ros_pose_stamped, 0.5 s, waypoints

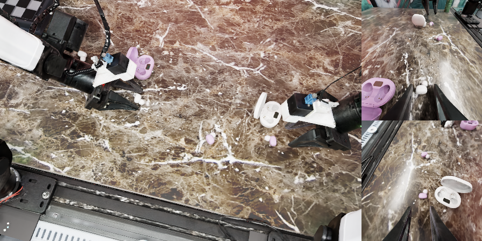R 216 -222 49, -20 63 -75, 97 25 -5, 32. L 239 113 16, 5 -87 -50, -100 -7 3, 40. Camera -94 -70 700, 40 10 -91, 23 -97 0
right_pose: {position: {x: 0.2157, y: -0.2217, z: 0.0491}, orientation: {x: -0.577, y: -0.735, z: -0.199, w: 0.295}}
right_gripper: {position: 0.0321}
left_pose: {position: {x: 0.2392, y: 0.1128, z: 0.0159}, orientation: {x: 0.636, y: -0.586, z: 0.359, w: 0.351}}
left_gripper: {position: 0.0400}

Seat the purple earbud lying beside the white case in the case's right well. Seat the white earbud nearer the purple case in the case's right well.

right_pose: {position: {x: 0.2252, y: -0.2248, z: 0.0511}, orientation: {x: -0.573, y: -0.741, z: -0.211, w: 0.279}}
right_gripper: {position: 0.0315}
left_pose: {position: {x: 0.2435, y: 0.1139, z: 0.0139}, orientation: {x: 0.643, y: -0.585, z: 0.359, w: 0.339}}
left_gripper: {position: 0.0406}
